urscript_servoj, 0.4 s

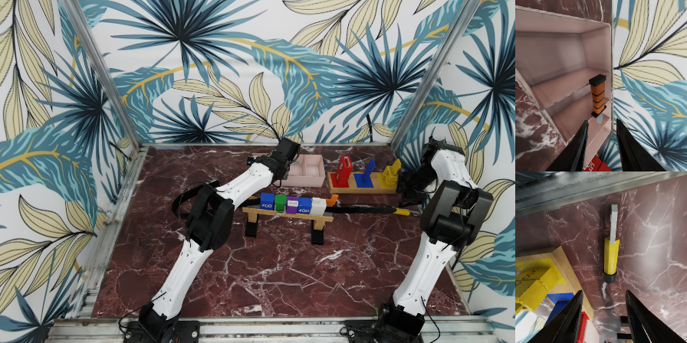R joints -26 126 111 -73 -7 74, 404 -465 80, 5 11 -99, -99 16 -3, 54. L joints -38 142 127 -28 -22 -110, 549 -46 111, 75 -14 -65, 64 -9 76, 37. Camera -116 55 865, 63 -1 -77, -1 -100 1
servoj([-0.4470, 2.2004, 1.9397, -1.2822, -0.1231, 1.2945]) # right
rq_move(107) # right
servoj([-0.6644, 2.4848, 2.2209, -0.4892, -0.3771, -1.9245]) # left
rq_move(153) # left

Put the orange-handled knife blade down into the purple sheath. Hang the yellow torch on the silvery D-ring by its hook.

servoj([-0.4549, 2.2050, 1.9112, -1.2847, -0.1232, 1.2956]) # right
rq_move(111) # right
